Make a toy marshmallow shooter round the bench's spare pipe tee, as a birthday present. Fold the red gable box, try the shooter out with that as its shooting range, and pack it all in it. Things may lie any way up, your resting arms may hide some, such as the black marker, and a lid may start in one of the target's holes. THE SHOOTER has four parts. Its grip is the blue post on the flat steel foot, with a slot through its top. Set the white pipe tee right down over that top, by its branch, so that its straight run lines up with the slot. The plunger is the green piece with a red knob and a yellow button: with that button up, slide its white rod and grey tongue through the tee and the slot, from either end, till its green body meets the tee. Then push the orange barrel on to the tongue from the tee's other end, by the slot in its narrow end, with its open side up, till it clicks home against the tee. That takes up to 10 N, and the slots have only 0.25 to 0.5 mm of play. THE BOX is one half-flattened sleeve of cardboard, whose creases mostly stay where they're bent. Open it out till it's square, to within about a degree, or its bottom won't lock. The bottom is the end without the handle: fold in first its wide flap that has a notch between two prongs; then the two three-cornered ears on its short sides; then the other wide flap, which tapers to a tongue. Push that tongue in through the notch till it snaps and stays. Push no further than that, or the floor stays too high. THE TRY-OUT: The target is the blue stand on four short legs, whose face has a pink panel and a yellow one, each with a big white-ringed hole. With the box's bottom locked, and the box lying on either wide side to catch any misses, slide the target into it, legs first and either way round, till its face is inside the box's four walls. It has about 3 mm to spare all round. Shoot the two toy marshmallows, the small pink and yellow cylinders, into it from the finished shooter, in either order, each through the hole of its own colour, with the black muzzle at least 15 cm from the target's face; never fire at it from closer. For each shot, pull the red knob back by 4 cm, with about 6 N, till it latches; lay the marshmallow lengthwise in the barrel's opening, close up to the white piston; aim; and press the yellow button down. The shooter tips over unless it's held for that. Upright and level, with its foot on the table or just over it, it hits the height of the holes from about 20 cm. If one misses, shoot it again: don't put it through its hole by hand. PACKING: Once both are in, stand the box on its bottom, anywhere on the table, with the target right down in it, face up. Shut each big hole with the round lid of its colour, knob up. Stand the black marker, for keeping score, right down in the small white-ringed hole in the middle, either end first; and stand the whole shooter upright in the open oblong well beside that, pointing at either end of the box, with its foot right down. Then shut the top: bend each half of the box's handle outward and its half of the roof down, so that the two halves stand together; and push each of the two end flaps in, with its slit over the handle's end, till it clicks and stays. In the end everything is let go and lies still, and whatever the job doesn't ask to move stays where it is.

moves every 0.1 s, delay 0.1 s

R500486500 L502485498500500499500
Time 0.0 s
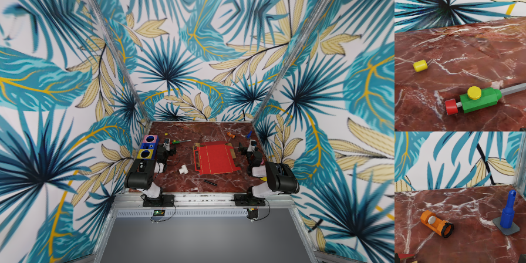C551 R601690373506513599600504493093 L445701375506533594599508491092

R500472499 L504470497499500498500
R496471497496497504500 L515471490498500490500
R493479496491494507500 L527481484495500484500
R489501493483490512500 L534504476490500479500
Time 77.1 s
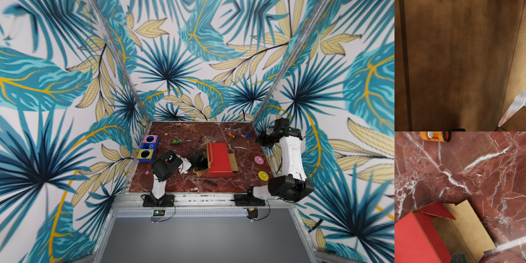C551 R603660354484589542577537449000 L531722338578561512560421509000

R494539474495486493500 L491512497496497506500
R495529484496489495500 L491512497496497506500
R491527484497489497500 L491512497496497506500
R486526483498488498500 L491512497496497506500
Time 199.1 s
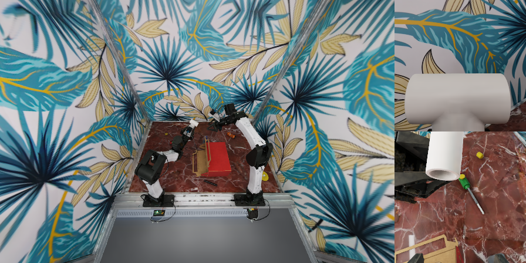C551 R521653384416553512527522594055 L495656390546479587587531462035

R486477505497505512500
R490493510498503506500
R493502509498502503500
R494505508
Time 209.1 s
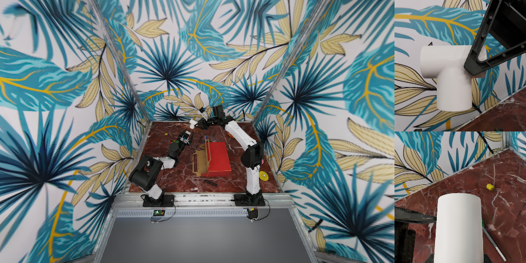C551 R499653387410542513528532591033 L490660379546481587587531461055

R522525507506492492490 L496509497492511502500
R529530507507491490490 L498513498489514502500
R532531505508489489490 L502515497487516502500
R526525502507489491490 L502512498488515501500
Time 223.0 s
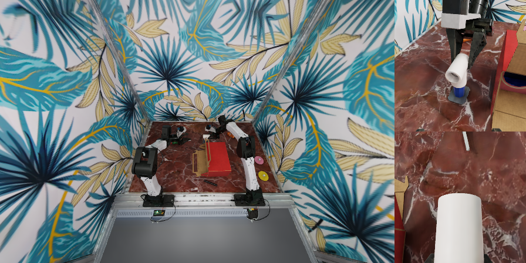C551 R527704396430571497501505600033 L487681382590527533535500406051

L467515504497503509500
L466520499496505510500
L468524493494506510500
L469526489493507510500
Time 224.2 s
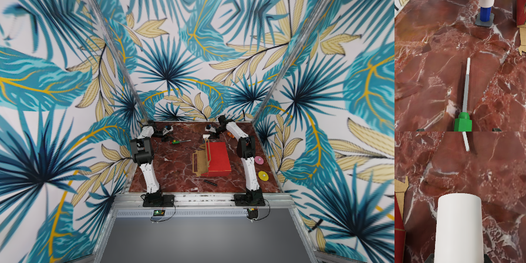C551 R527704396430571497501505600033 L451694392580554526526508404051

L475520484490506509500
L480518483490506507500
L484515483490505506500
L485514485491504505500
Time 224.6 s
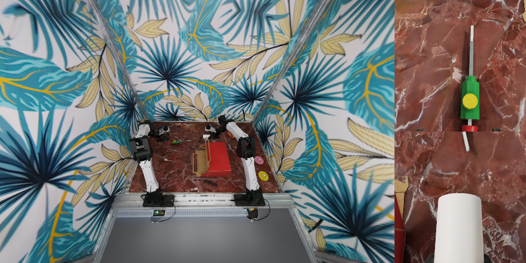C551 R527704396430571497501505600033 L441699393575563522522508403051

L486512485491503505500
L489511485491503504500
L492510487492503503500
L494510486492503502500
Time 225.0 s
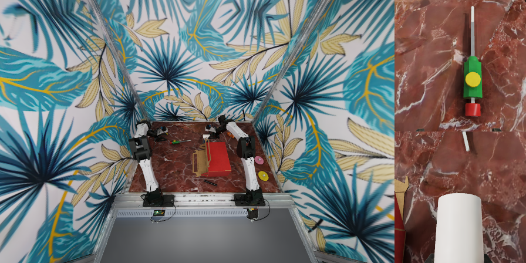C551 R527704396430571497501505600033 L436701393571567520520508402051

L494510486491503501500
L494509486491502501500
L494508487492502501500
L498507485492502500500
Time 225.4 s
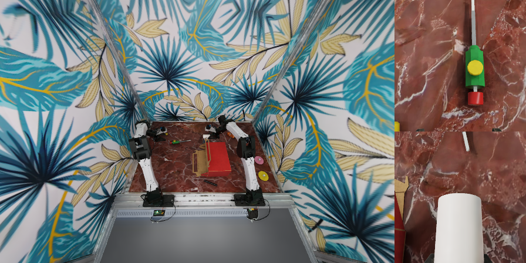C551 R527704396430571497501505600033 L433702393570569518518508402051

L500506486492501500500
L502505486492501499500
L503505486492501499500
L503504487492501498500
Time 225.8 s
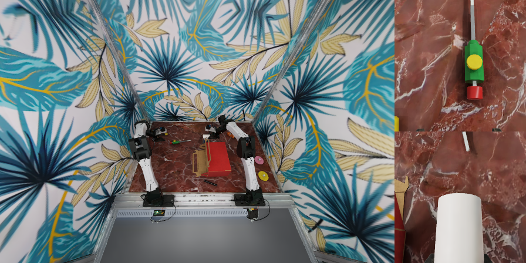C551 R527704396430571497501505600033 L432703393569570518518507402051

L503505487493501498500
L503505487493501498500
L504505487493501498500
L503505487493501498500
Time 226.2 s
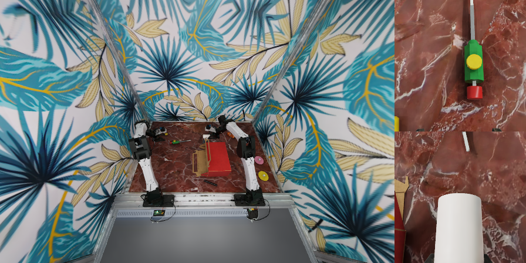C551 R527704396430571497501505600033 L432703393569571517517507402051

L503505487492501498500
L504505487492501498500
L503505487493501498500
L503504486493500498500
L504504487493500498500
L504504487493500498500
L504504486493500498500
L503504486493500498500
L504504487493500498500
L504504487493500499500
L503504487493500499500
L503504487493501499500
L504504487493501498500
L504503487493500498500
L504503487493500498500
L504503487493500498500
L504503487493500498500
L504503487493500498500
L504503487493500498500
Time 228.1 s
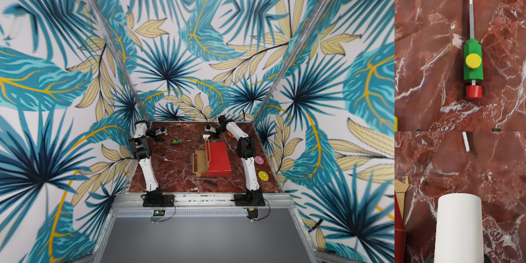C551 R527704396430571497501505600033 L432703393569571516517506402051

L503502490495500499500
L501501494497500500500
L501500496
L501499497
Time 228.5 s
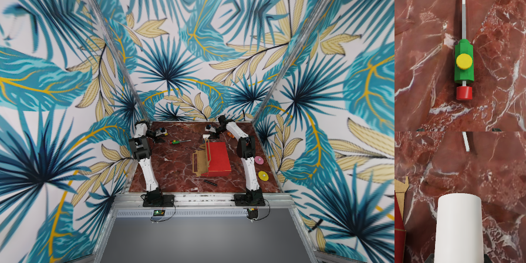C551 R527704396430571497501505600033 L433704391570570514517502402051

L501499497
L501498497
L501498498
L501498498
L500498498
L500498498
L500498498
L500497498
L509505500
L518513501499501500500
L526520504
L530519509
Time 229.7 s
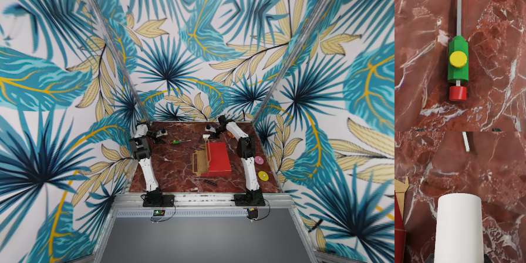C551 R527704396430571497501505600033 L434708389570570511517498402051

L529517512504501501500
L523513513505499501500
L517509514505499501500
L513505513505498501500
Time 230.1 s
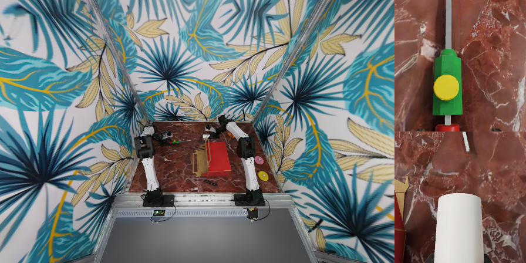C551 R527704396430571497501505600033 L444717389570571507514496401051

L511502513505498501500
L511502509504499500500
L511500509504499500500
L509498508504500500500
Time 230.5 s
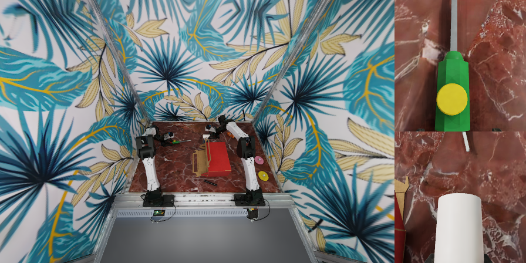C551 R527704396430571497501505600033 L446720391570571510516498401051

L509499507503500500500
L509499507503500500500
L510500506
L510501505
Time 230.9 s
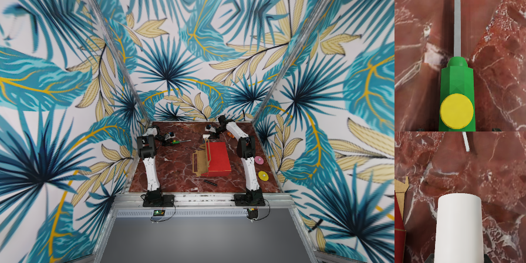C551 R527704396430571497501505600033 L448721392569571511516499401051

L507499504
L505498504
L504497504
L504497504
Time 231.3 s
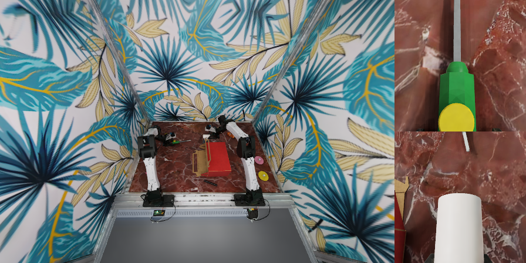C551 R527704396430571497501505600033 L449722392569571511516499401051

L504497504
L504497504
L504497504
L504497504
L504497503
L503497502
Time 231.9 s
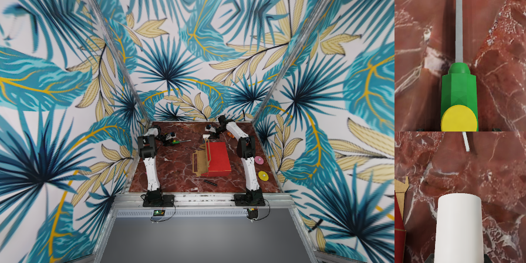C551 R527704396430571497501505600033 L449722392569571511516500401051

L502497501
L501497501
L501497500
L501497500
L501497500
L501496500
L501496500
L501496501
L501496501
L501496501
L501496501
L501496501
L501496501
L501496501
L501496501
L500496501
L500496501
L500496501
L500496501
L500496501
L500497501
L500497501
L500497501
L500497501
L500497501
L500497501
L500497501
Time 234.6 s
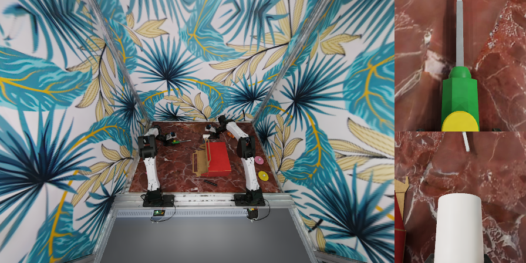C551 R527704396430571497501505600033 L450722393570571511516500401051

hold
hold
hold
L500500500500500500460
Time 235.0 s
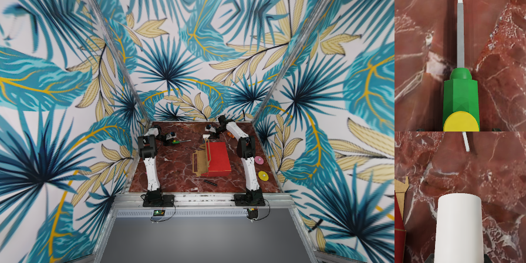C551 R527704396430571497501505600033 L450721393570571512516500401051

L500500500500500500460
L500500500500500500469
L500500500500500500476
L500500500500500500476
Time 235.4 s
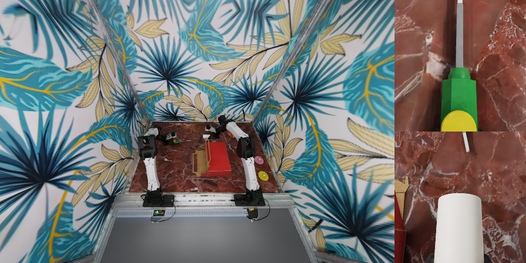C551 R527704396430571497501505600033 L450721393570571512516500401025

L500500500500500500476
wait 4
L501490500
L501479500
L513470502500503500490
L524463505501506500490
L536463505500508500490
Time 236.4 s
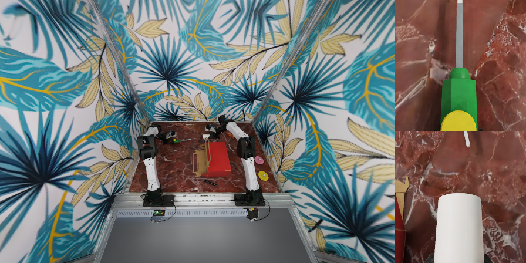C551 R527704396430571497501505600033 L451716394570571511515501401025

L541466502498509500490
L539471500497509500490
L534475499496507500490
L524491497493504500490
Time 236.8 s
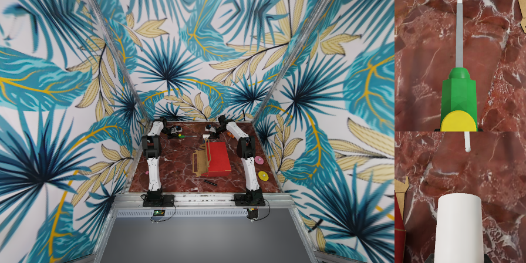C551 R527704396430571497501505600033 L465701397570571508503508400025

L516508494491502500490
L510520493490500500490
L505525495490499500490
L505524497492499500490
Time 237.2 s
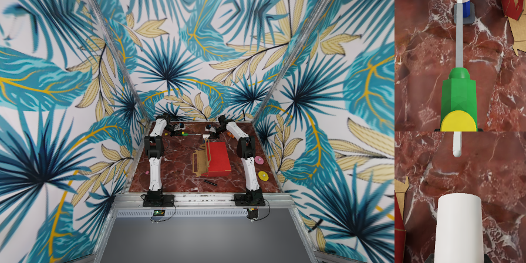C551 R527704396430571497501505600033 L471695397571571505500508400025

L506524498492499500490
L509524498493499500490
L509524498494500500490
L506524499494500500490
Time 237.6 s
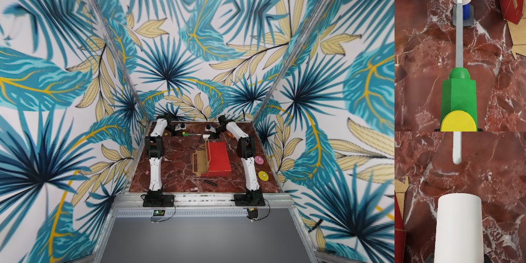C551 R527704396430571497501505600033 L473695396571571504500506400025

L502522500495499500490
L499521501495499500490
L499521501495499500490
L499521501495499501490
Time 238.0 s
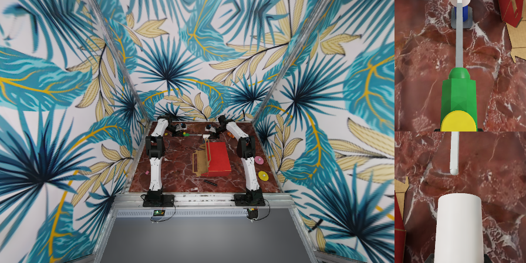C551 R527704396430571497501505600033 L474695396571570503500505400025

L499521501495499501490
L499521501496499500490
L499521501496500500490
L499521501496500501490
L499521500496500501490
L499521500496500501490
L499521500496500501490
L499521500496500501490
L500500500500500500490
L500500500
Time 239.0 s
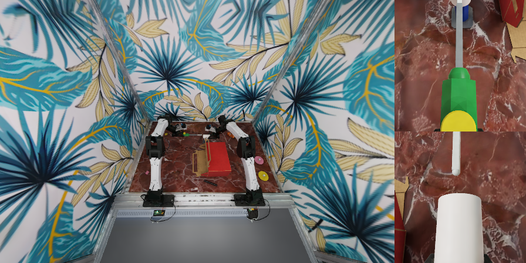C551 R527704396430571497501505600033 L474696396571570503500504400025

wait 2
L500504500499500500490
L499514500497500500490
L499519500496500500490
L499519500496500500490
L499516500497500500490
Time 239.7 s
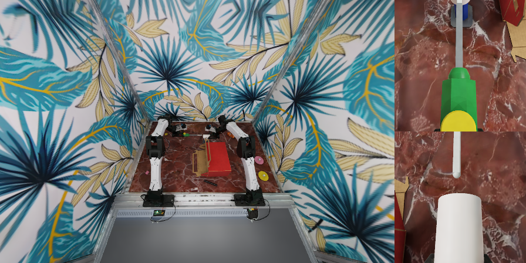C551 R527704396430571497501505600033 L474697396571571503500503400025

L499511500
L499509500
L499508500
L499508500
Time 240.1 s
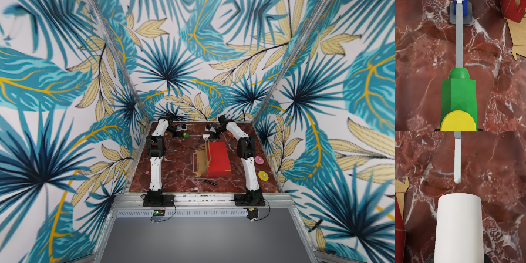C551 R527704396430571497501505600033 L474699396571571502500502400025

L499508500
L499508500
L499508500
L500508500
L499508500
L499508500
L499508500
L500507500
L500507499
L500507500
L500506500
L499506500
L499506500
L499506500
L500506500
L500506500
L500505500
L500504500
L500503500
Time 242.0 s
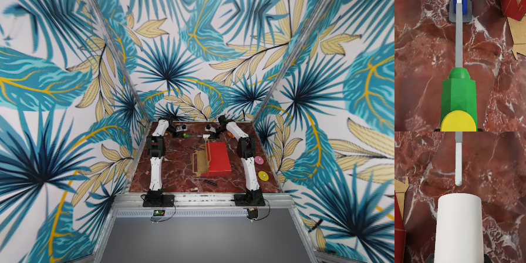C551 R527704396430571497501505600033 L474700396571571501500502400025

L500503500
L500503500
L500503500
L500503500
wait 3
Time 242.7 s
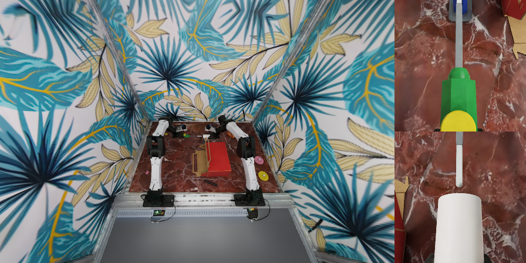C551 R527704396430571497501505600033 L474701396571571501500501400025

hold
L502501499499500500490
L505502499498499500490
L508502499
L511501499
L513500499
L512498500
L509497501
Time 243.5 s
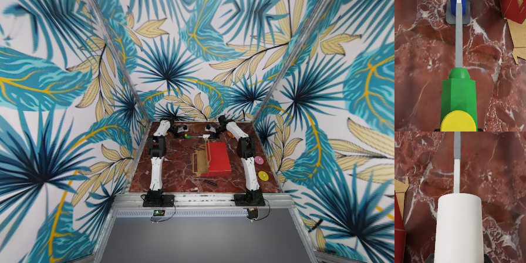C551 R527704396430571497501505600033 L477702396571571500500499400025

L509495502
L510494501
R498500500 L511494501
L508494500
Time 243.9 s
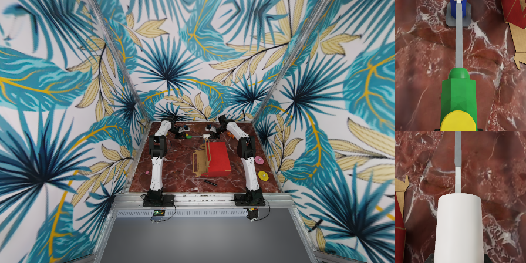C551 R528704396430571497501505600033 L480703396571570500501499400025

L504493500
R498500500 L501494500
L501493500
L501493500
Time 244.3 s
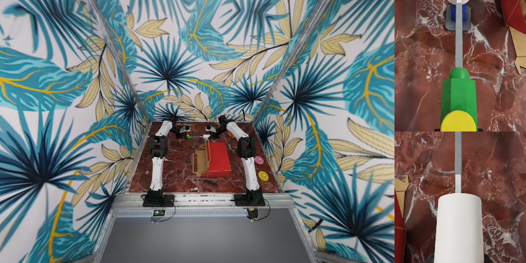C551 R528704396430571497501505600033 L481703396571570500501499400025

L501493500
R498500500 L501493500
L501493500
L500493500
L500493500
L500494500
L500494500
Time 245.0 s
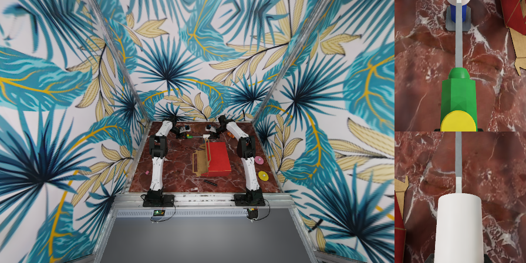C551 R528704396430571497501505600033 L481703396571570500501498400026

L499493501
L499493500
L499493500
L499493500
L499493500
L499493500
L499493500
L500493500
L500494500
L500494500
L500495500
L500496500
L500496500
L499496500
L500496500
L500496500
L500496500
L500496500
L500496500
L500496500
L500496500
L500496500
L500497500
